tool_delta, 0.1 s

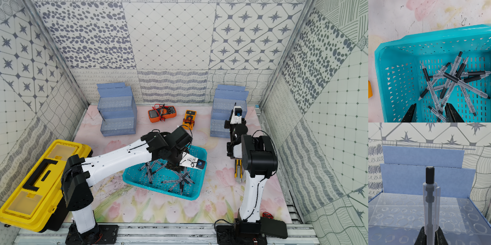R 270 730 665, 7 -8 99, 100 -5 -7, 9. L 7 722 362, 38 90 19, -31 32 -89, 33. Camera 888, 0 78 63, 100 -1 0

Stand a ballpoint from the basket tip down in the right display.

R493500501501500499491 L491498500495497467499
